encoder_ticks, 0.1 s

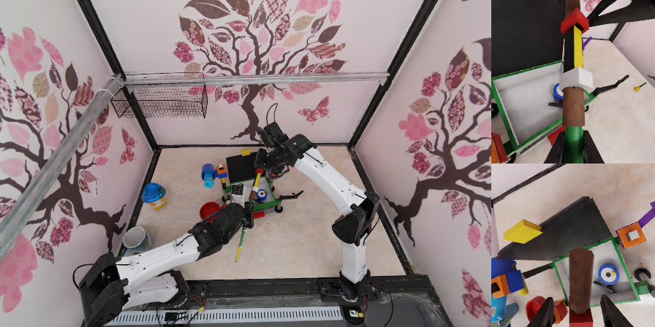R joints 38 115 125 -68 1 50, 386 -11 261, 43 31 -85, -14 -91 -40, 49. L joints -56 65 39 -1 -21 -29, 252 39 197, 76 -48 -43, -39 -87 29, 15. Camera -125 60 888, 64 -1 -77, -3 -100 -1
2485,3355,3470,1272,2059,2622,49,1409,2793,2494,2038,1812,1713,15

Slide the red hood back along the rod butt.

2493,3356,3473,1252,2028,2626,50,1410,2793,2496,2049,1805,1702,0
